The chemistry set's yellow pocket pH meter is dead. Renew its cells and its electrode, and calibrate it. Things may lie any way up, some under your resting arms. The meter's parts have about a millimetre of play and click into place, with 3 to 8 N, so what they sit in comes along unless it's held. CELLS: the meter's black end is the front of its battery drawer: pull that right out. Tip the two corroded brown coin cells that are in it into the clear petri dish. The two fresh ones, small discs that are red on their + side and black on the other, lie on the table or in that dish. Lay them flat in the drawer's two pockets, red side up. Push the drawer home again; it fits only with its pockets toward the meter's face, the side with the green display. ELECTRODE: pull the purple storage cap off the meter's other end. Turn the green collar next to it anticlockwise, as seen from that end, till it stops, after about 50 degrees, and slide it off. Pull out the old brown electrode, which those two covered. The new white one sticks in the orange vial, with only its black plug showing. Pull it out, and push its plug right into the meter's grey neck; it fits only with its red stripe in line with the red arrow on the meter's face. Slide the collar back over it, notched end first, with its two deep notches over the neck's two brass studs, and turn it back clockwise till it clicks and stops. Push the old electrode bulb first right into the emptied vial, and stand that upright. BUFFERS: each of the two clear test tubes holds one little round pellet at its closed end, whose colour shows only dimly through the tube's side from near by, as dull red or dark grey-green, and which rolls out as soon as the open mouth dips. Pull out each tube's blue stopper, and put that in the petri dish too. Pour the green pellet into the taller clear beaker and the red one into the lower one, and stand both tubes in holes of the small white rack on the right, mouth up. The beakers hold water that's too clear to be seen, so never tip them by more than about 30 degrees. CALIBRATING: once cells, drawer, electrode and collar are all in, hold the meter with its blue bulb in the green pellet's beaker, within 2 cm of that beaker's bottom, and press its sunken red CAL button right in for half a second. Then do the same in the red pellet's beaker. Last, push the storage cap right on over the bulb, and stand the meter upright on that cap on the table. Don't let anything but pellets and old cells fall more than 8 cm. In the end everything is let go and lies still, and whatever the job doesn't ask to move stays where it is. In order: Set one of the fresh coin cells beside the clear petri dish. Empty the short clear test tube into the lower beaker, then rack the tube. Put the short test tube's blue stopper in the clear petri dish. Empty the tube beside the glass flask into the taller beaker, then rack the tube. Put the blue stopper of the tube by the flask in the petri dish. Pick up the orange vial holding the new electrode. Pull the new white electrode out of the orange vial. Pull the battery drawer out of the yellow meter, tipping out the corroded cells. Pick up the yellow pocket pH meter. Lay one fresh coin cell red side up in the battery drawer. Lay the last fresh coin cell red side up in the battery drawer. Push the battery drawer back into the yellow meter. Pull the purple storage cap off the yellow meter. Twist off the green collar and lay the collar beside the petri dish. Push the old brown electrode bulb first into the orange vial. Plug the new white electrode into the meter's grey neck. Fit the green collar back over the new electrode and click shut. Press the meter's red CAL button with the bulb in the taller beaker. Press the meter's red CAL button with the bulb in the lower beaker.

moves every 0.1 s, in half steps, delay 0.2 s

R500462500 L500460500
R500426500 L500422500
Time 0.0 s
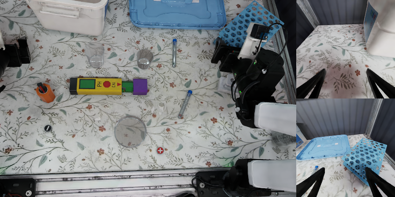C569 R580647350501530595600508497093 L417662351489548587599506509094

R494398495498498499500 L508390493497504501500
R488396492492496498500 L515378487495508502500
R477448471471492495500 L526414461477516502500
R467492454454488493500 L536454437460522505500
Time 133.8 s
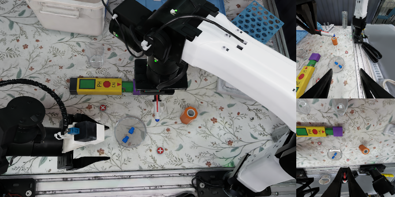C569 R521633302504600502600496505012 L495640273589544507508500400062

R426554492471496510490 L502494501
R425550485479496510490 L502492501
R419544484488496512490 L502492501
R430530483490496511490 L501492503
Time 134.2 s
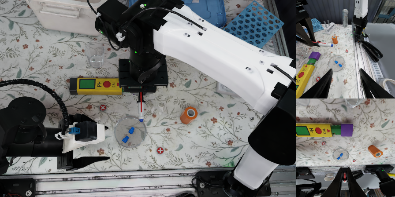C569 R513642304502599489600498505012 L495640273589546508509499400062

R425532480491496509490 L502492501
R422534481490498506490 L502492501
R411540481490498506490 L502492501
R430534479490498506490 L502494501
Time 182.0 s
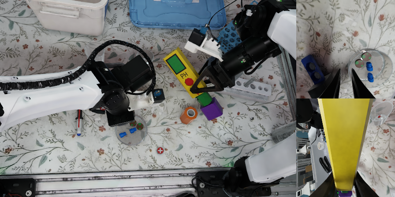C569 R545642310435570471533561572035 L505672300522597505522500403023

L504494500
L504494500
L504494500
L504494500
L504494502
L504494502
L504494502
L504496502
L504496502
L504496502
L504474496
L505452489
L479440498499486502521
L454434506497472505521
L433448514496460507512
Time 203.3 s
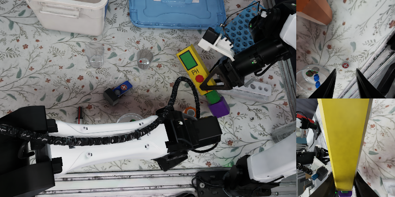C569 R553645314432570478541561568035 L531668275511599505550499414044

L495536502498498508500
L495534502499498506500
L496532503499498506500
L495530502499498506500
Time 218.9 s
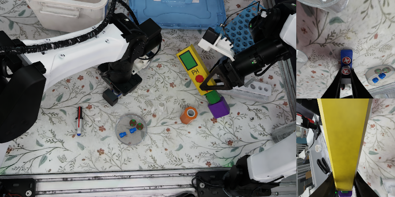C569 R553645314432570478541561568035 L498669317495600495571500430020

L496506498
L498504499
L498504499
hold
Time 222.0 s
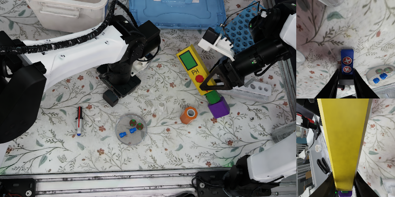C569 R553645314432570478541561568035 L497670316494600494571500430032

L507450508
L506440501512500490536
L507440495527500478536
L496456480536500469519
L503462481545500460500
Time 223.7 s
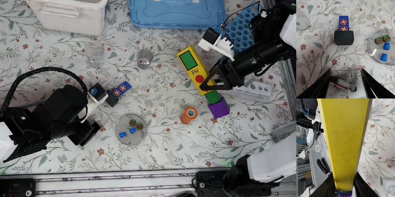C569 R553645314432570478541561568035 L482670298541583539571499429068

L537472556521496484500
L534476553521496486500
L532472552521496486500
L531468546519496485500
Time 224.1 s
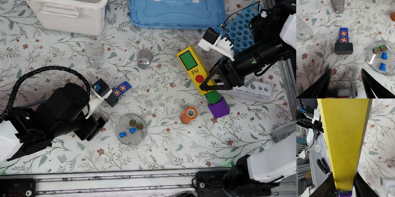C569 R553645314432570478541561568035 L486669301545578543571498429068

L527464545518496487500
L526466542518496487500
L524468541517496488500
L524468541517496488500
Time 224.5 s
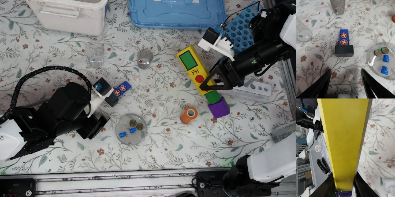C569 R553645314432570478541561568035 L486670302546577544571498429068

L522468536516498490500
L521468530514498489500
L516474521511500492500
L507486513506500496500
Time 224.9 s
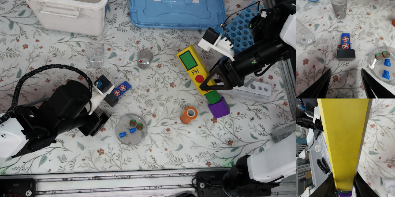C569 R553645314432570478541561568035 L488668305547575547571499430068

L504494504
hold
hold
L499504497
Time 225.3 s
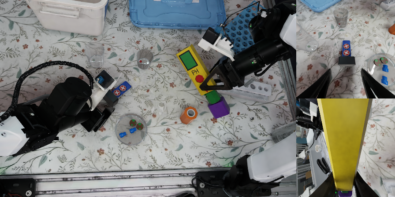C569 R553645314432570478541561568035 L490665308549571550572500430068

L499504497
L499502497
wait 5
L510510503
L516516508501500498500
L521520511
L517508511
L520500514504498493500
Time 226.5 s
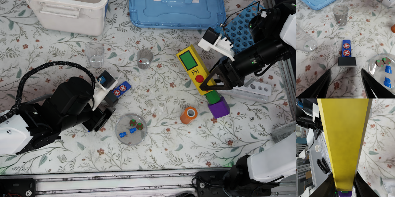C569 R553645314432570478541561568035 L490668308548573549572500430068

L519496516505498494500
L516502517503498495500
L513506513
L513504513
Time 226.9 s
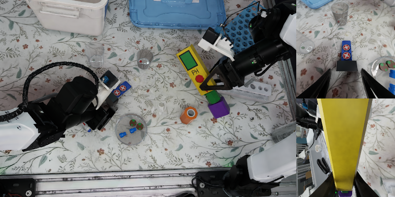C569 R553645314432570478541561568035 L492670310548572550572500430068

L513504513
L511500510
L508498506
L506496505
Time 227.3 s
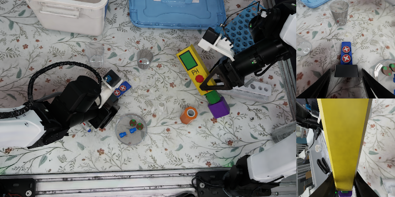C569 R553645314432570478541561568035 L493671311548572550572500430068

L505498503
L505498503
L504498502
hold
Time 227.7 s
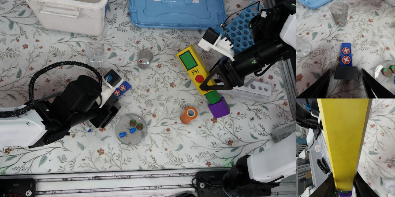C569 R553645314432570478541561568035 L494671312549571550572500430068

hold
hold
hold
hold
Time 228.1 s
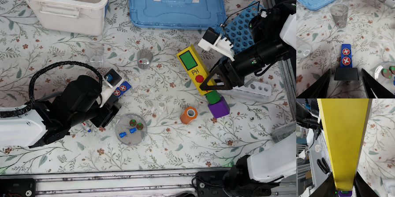C569 R553645314432570478541561568035 L494671312549571551572500430068

L501502498500500500460
L501502498500500500460
L500502500500500500460
L498502499500500500460
L498502499499500502460
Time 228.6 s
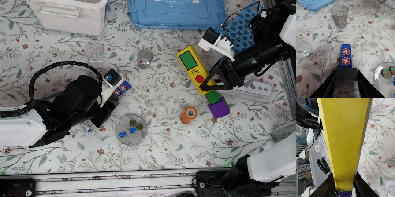C569 R553645314432570478541561568035 L494671312549571551572500431044

L499502497499500502460
R479486485498488504490 L498480499
R456474467496476507490 L498462499
R450468462496472509490 L496454500
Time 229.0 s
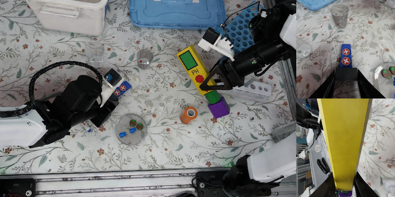C569 R553645313432570478541561568035 L494671312549571551572500431044

R441468457496468513490 L487430500505512503490
R436472453494468517490 L475420501510526507490
R445478462495474515490 L474434498509526509490
R440490459491472518490 L474434498512534512490
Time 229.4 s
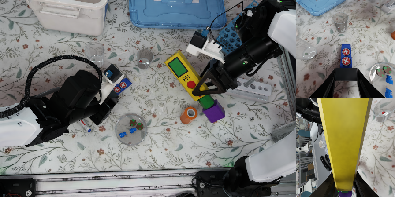C569 R546642308435568466529563572035 L493664312550570551571501429044

R438502458489470517490 L474440489512542517490
R444504463490474515490 L477450488508538515490
R443514463489474517490 L479446488512540512490
R443524463488474519490 L480448486511542514490
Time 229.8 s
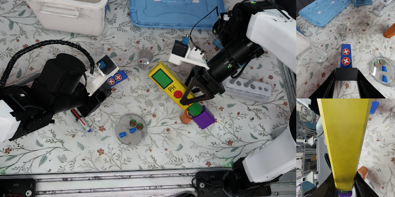C569 R536643301439563453513567573035 L489654314553569549561508421044

R445528466489476517490 L480454486510540512490
R444540465489476517490 L484450488513540511490
R444548470491476518490 L486452484513542511490
R444554472489476517490 L486454484511540510490
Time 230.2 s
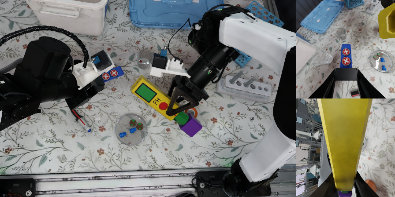C569 R528647295444557440499573569035 L486647315556570544548515414044

R460538482493484514490 L484448483514546512490
R476514495500494513490 L482444482516550512490
R487496505503500513490 L481446479518556513490
R489492504502502510490 L482450478518558513490
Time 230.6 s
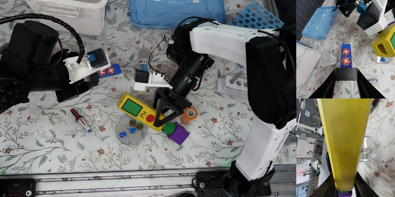C569 R522655290450550429488577563035 L483641316559571538532523408044

R491492504503502508490 L485460472516560512490
R491492504501502507490 L487470471515560514490
R494494504502502505490 L490482471513560515490
R496494503 L491488469513560515490
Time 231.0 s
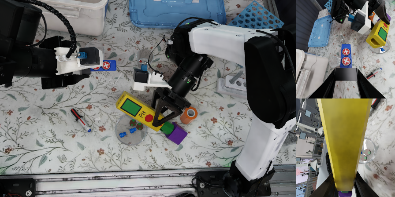C569 R521655290449549430487576563035 L480633317562572532508535407044

R496496503 L494490468512560512490
L495490466512560512490
L500494464512560512490
L503498463512558512490
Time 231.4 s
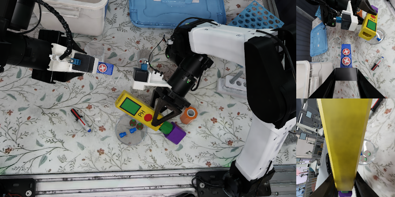C569 R520655291447548430486576563035 L479631316562575523482543411044

L506504461512558512490
L509508460512558512490
L513508460505544507490
L518508460500528504490
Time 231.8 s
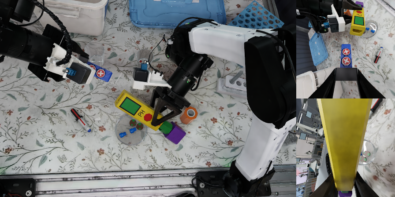C569 R520655291447548430486576564035 L479631315561578516460547422044

L520506461496518500490
L518506464494510499490
L513510469492506498490
L515512470492506498490
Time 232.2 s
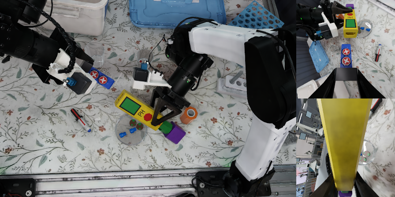C569 R520655291447549430485576564035 L481632313560579510446550432044

L511512470491504500490
L507510472491502500490
L501510476491502500490
L498510477491500500490
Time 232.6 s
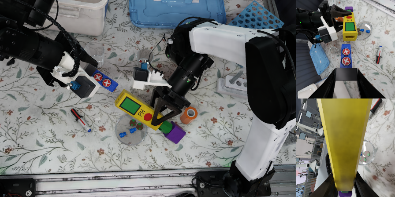C569 R520654291447549431485575564035 L484633312561579509445550434044

L498508477490500502490
L498508477490500502490
L497504479493502501490
L496504480493502501490
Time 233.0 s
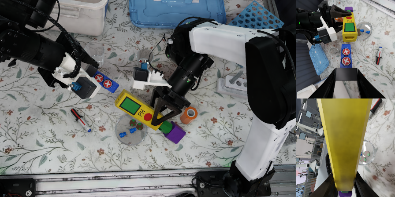C569 R520654291447549431485575564035 L484633311561579509445550433044

L496502485
L498496490
L501494494
L502494496
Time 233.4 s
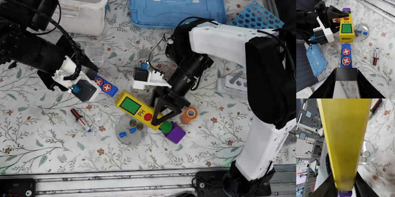C569 R520654291447549431485575564035 L484634310560580507444547432044

L503496499
L503496499
L503498499
hold
